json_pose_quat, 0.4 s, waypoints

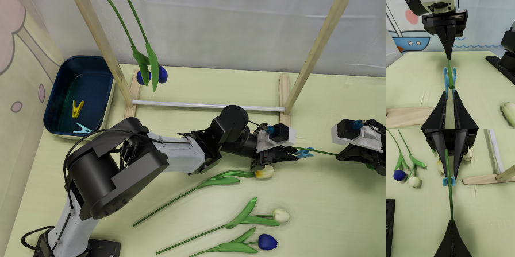R 259 -277 92, -7 56 -82, 99 -7 -13, 0. L 263 -176 69, -8 -98 -20, -100 7 2, 14. Camera 60 -2 715, 36 9 -93, 10 -99 -6
{"right": {"position": [0.259, -0.277, 0.092], "rotation": [0.245, -0.711, -0.637, -0.169], "gripper": 0.000}, "left": {"position": [0.263, -0.176, 0.069], "rotation": [0.469, 0.532, -0.563, 0.424], "gripper": 0.014}}

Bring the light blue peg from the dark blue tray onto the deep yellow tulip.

{"right": {"position": [0.256, -0.281, 0.075], "rotation": [0.265, -0.714, -0.632, -0.141]}, "left": {"gripper": 0.008}}
